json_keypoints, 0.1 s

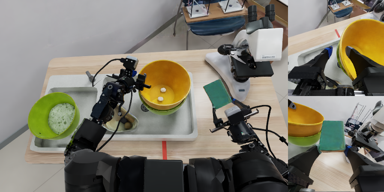R 279 -210 204, 94 28 -21, 34 -89 30, 55. L 417 99 193, 71 -37 -60, -40 -91 8, 38. Camera -4 10 864, 43 9 -90, 2 -100 -9
{"right": {"points": [166.7, -243.6, 228.9, 266.4, -176.1, 192.6, 291.6, -243.0, 215.0]}, "left": {"points": [332.1, 142.8, 265.0, 405.3, 72.2, 195.1, 428.7, 124.9, 190.4]}}

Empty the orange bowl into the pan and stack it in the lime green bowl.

{"right": {"points": [166.7, -243.6, 228.9, 273.4, -194.6, 198.9, 284.6, -224.4, 208.8]}, "left": {"points": [330.8, 142.0, 261.2, 402.1, 70.0, 190.4, 426.6, 123.5, 185.3]}}
